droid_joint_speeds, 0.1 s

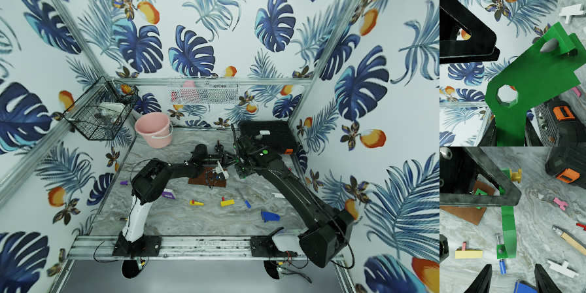R joints 29 82 78 -66 12 4, 290 -182 205, 38 0 -92, 35 -92 15, 48. L joints -31 130 79 55 53 92, 365 -146 182, -1 -100 3, 5 -3 -100, 27. Camera -56 -61 808, 63 0 -78, 0 -100 0

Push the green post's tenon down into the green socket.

[0.00, 0.00, 0.00, 0.00, 0.00, 0.00, 0.49, -0.02, 0.09, 0.17, 0.01, 0.13, 0.27, 1.00]
